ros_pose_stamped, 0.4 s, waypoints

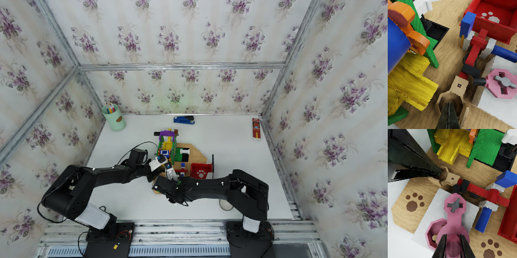R 199 37 78, 56 19 -81, 37 -93 3, 14. L 282 106 47, 32 -66 -68, -90 -44 0, 0. Camera -127 -60 887, 64 -1 -77, -1 -100 0
right_pose: {position: {x: 0.1993, y: 0.0372, z: 0.0783}, orientation: {x: -0.932, y: -0.183, z: -0.309, w: 0.043}}
right_gripper: {position: 0.0144}
left_pose: {position: {x: 0.2824, y: 0.1058, z: 0.0472}, orientation: {x: 0.776, y: -0.486, z: 0.340, w: 0.215}}
left_gripper: {position: 0.0000}

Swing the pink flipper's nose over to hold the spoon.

right_pose: {position: {x: 0.1982, y: 0.0476, z: 0.0782}, orientation: {x: -0.948, y: -0.050, z: -0.313, w: 0.011}}
right_gripper: {position: 0.0000}
left_pose: {position: {x: 0.2718, y: 0.1157, z: 0.0316}, orientation: {x: 0.798, y: -0.478, z: 0.304, w: 0.208}}
